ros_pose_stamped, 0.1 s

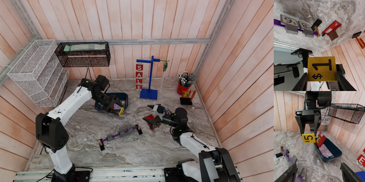R 278 -119 225, 42 91 -4, 90 -41 18, 75. L 305 39 214, -15 -67 -73, 87 -44 23, 49. Camera -114 -51 893, 64 -2 -77, -3 -100 0
right_pose: {position: {x: 0.2781, y: -0.1192, z: 0.2252}, orientation: {x: -0.569, y: -0.441, z: -0.616, w: 0.321}}
right_gripper: {position: 0.0755}
left_pose: {position: {x: 0.3048, y: 0.0386, z: 0.2140}, orientation: {x: 0.813, y: 0.449, z: -0.247, w: 0.276}}
left_gripper: {position: 0.0491}

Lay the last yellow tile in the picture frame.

right_pose: {position: {x: 0.2760, y: -0.1182, z: 0.2284}, orientation: {x: -0.565, y: -0.444, z: -0.616, w: 0.323}}
right_gripper: {position: 0.0756}
left_pose: {position: {x: 0.3029, y: -0.0025, z: 0.2250}, orientation: {x: 0.773, y: 0.441, z: -0.334, w: 0.310}}
left_gripper: {position: 0.0438}
